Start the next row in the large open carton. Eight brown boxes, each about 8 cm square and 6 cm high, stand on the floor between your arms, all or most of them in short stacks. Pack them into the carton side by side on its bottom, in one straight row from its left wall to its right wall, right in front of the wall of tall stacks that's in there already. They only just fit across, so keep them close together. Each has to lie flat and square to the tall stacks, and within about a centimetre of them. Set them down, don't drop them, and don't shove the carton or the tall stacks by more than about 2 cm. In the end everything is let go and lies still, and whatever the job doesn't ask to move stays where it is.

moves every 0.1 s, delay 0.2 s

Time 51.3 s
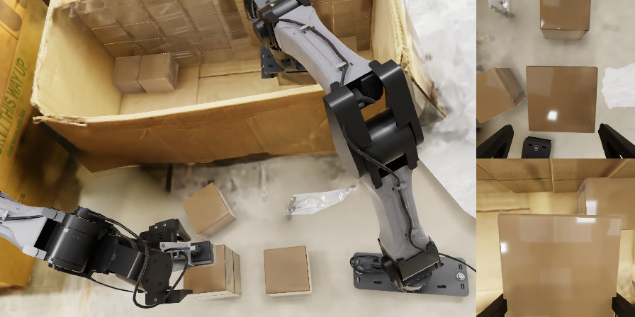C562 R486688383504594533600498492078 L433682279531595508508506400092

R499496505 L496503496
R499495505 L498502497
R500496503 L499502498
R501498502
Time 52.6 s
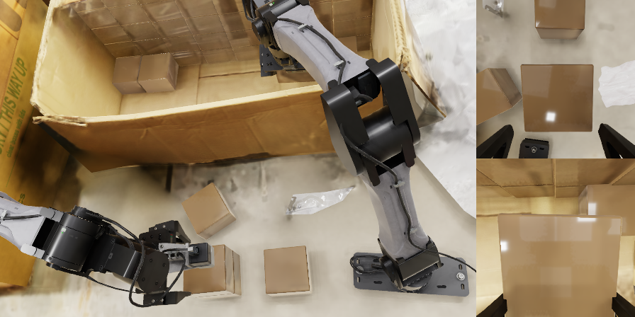C562 R485688385504594535600498493078 L432682278532594505506503400092

R499533515 L503508498
R501543518 L503508499
R503545517 L503507499
R503545514 L503506500
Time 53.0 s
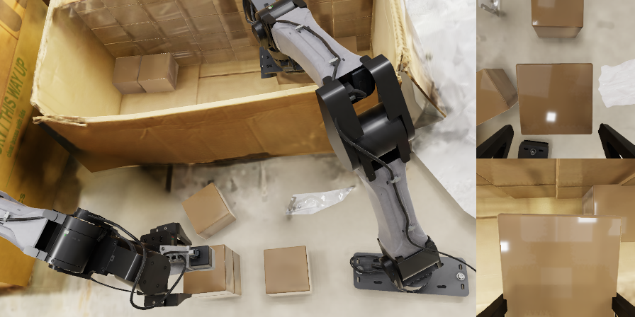C562 R485694388505594534600497493078 L432684277532594505505503400092

R501535511 L503504499
R500526508 L502503500
R508515503 L502502500
R518510500 L501502500
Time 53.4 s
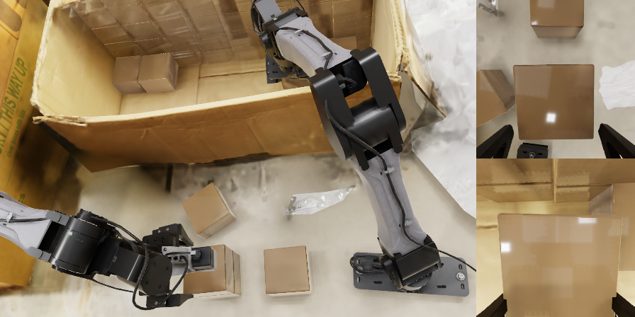C562 R486706393506594534600497493078 L433685277533594505505503400092

R526507497 L501502500
R528501497 L501502500
R525495496501499503490 L501502500
R527495493
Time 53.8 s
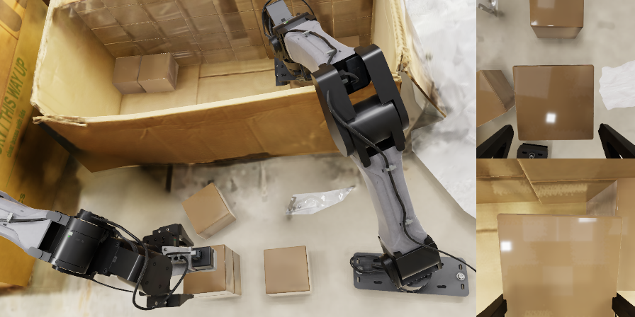C562 R491711394507594534600496492078 L433685277533594505505503400092

R520494492
R512494492
R497495493
R487495493
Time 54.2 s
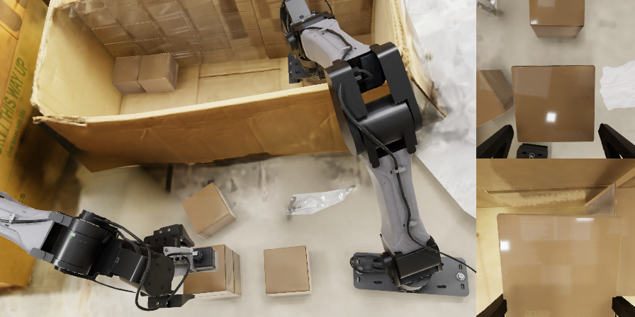C562 R498711394506594534600497492078 L433686277532595505505503400092

R489497493
R493500494
R496500494
R498501495
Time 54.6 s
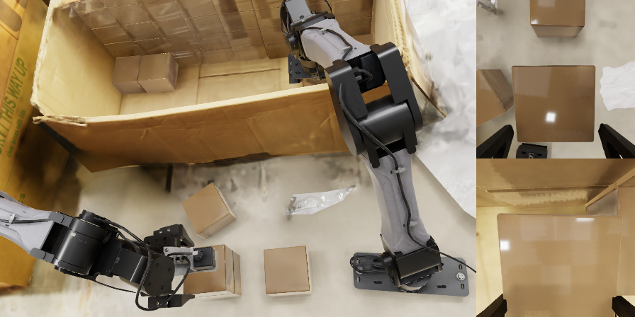C562 R497711394506594534600497492078 L433686277532595505506503400092

R498501495499501502515
R498501495499501502515
R498501495499501502511
R498501495
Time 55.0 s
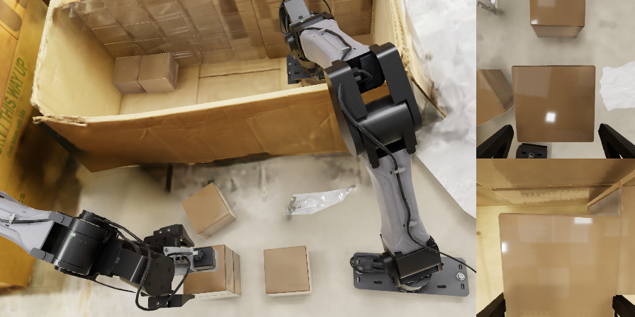C562 R497711394506594534600497493086 L433686277532595505506503400092

R498500495
R498501495
R498501495
R498500496
R497491495
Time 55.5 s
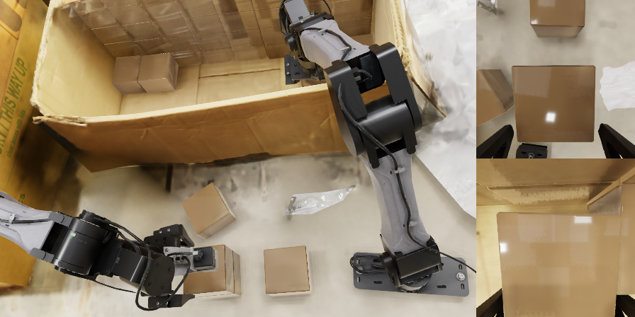C562 R497711393506594534600497492091 L433686277532595505506503400092

R497483493
R497477487
R497473480
R497477477
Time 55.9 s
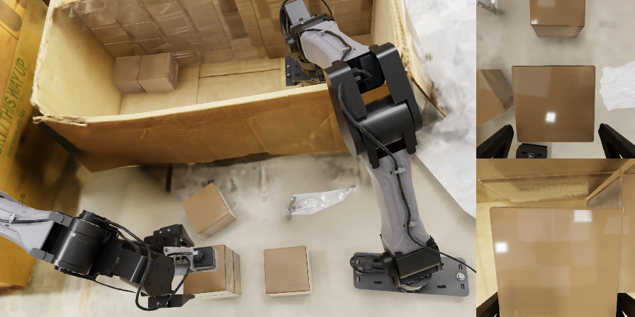C562 R497711393506594534600497491091 L433686277532595505506503400092

R498484476
R500491482
R501495488
R501495493
